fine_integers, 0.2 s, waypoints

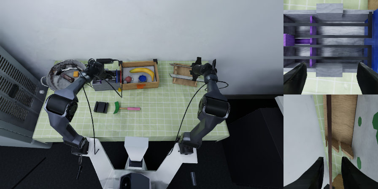R 445 -372 168, 64 5 -77, -77 14 -63, 21. L 391 192 143, 35 4 -93, 7 -100 -1, 63. Camera -142 -29 938, 46 -2 -89, 0 -100 2
44517,-37249,16831,-16788,18964,-5588,2053,39146,19157,14272,-30615,-1037,-5627,6345

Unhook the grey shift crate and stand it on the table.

44519,-37242,16839,-16762,18965,-5570,2040,38380,19770,14751,-30842,-1094,-5303,6466
